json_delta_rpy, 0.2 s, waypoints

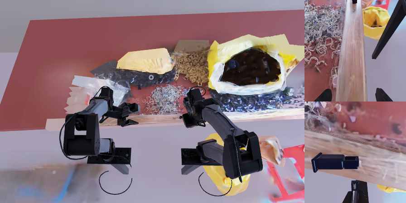R 163 -174 31, 8 7 -99, 29 -96 -4, 8. L 182 105 54, 5 -78 -62, -100 -6 0, 58. Camera -179 13 939, 46 1 -89, 1 -100 0

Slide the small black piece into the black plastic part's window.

{"right": {"position": {"x": 3.0, "y": 5.7, "z": 1.9}, "rotation": {"roll": 2.2, "pitch": -0.4, "yaw": 0.5}, "grip": 0.04}, "left": {"position": {"x": 0.1, "y": 0.0, "z": 0.0}}}
